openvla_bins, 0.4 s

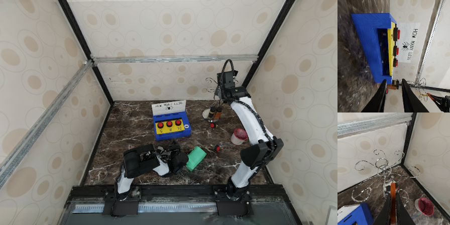R 337 -129 775, 42 -23 88, 87 38 -31, 9. L 31 187 864, -7 -68 73, -4 -73 -68, 30. Camera 883, -1 -65 -76

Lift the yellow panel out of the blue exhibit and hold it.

128 121 120 128 128 128 0 128 128 128 128 128 128 81
